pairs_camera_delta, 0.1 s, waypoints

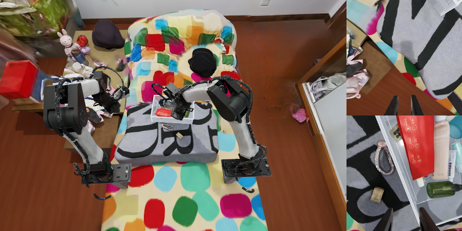R 26 0 1004, -9 37 92, 39 -84 38, 34. L -297 -30 956, 16 37 92, 67 64 -37, 16. Camera 996, 0 -48 -88

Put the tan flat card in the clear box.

R: position x=+2 y=+39 z=-29 rotation rx=+0.3 ry=+1.4 rz=+9.9 grip=+1 | L: position x=+0 y=+1 z=+0 rotation rx=+0.0 ry=+0.3 rz=+0.3 grip=+1
